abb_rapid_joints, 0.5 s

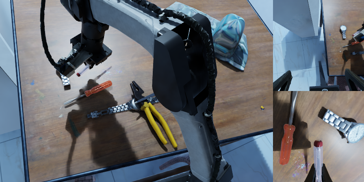R joints 26 135 119 -71 -6 -99, 414 -5 54, 0 13 -99, 81 58 7, 12. L joints 12 77 99 -85 6 11, 273 268 310, 47 -1 -88, -1 -100 0, 93. Camera 65 21 568, 40 -25 -88, -26 -95 15
T_ROB_R: MoveAbsJ [26.2,134.9,118.8,-70.7,-6.4,-99.5], vmax, fine, tool0;
T_ROB_R: g_MoveTo 12.2;
T_ROB_L: MoveAbsJ [11.7,76.7,99.1,-84.8,6.0,10.9], vmax, fine, tool0;
T_ROB_L: g_MoveTo 93.2;

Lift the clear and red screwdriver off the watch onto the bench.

T_ROB_R: MoveAbsJ [19.3,135.2,113.0,-70.5,-8.1,-100.5], vmax, fine, tool0;
T_ROB_R: g_MoveTo 0.0;
